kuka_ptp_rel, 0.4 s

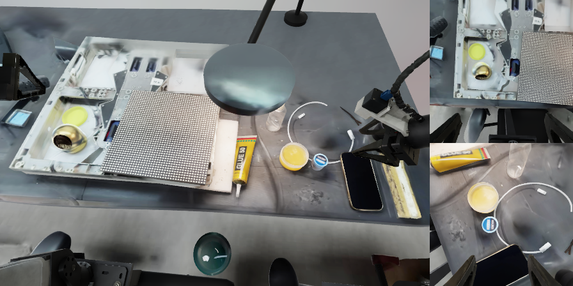R joints -11 89 67 -58 -33 -74, 314 -279 131, 24 51 -83, 91 -42 1, 60. L joints 14 77 98 -85 5 11, 271 362 303, 45 2 -89, 3 -100 -1, 93. Camera 49 9 566, 48 6 -87, 8 -100 -3

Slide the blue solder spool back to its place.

R: PTP_REL {A1 6.41, A2 0.31, A3 -1.71, A4 1.87, A5 4.19, A6 3.75}
R: GRIP(60.4)
L: GRIP(93.2)
